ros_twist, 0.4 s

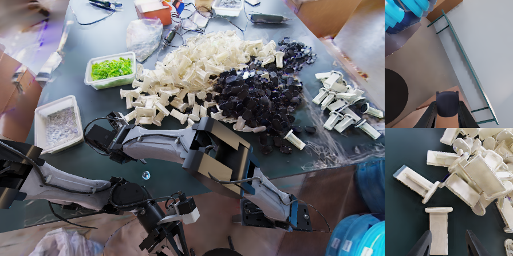R 227 168 67, 66 16 -74, 56 -75 34, 45. L -121 -39 142, -68 -73 -9, -43 30 85, 27. Camera -44 -80 628, 48 8 -87, 8 -100 -5

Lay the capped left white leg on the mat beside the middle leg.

right_twist: {linear: {x: -0.002, y: 0.000, z: -0.050}, angular: {x: -0.07, y: 0.01, z: -0.01}}
right_gripper: {position: 0.046}
left_twist: {linear: {x: 0.000, y: 0.000, z: 0.000}, angular: {x: 0.00, y: 0.00, z: 0.00}}
left_gripper: {position: 0.022}
